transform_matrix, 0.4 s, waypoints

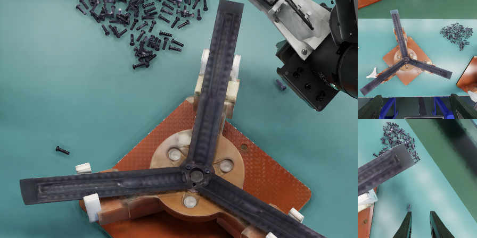R 382 -84 131, 60 42 -68, 76 -55 34, 26. L 272 351 316, 48 -2 -88, 0 -100 2, 92. Camera -95 -25 836, 45 6 -89, 16 -99 1
right matrix: 0.232 0.764 0.601 0.382 0.724 -0.549 0.418 -0.084 0.650 0.338 -0.681 0.131; gripper: 0.026
left matrix: 0.878 0.004 0.479 0.272 0.015 -1.000 -0.019 0.351 0.479 0.024 -0.877 0.316; gripper: 0.092

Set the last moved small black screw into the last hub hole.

right matrix: 0.453 0.635 0.626 0.388 0.367 -0.773 0.518 -0.095 0.812 -0.005 -0.584 0.040
left matrix: 0.877 0.004 0.480 0.272 0.015 -1.000 -0.019 0.350 0.480 0.024 -0.877 0.316
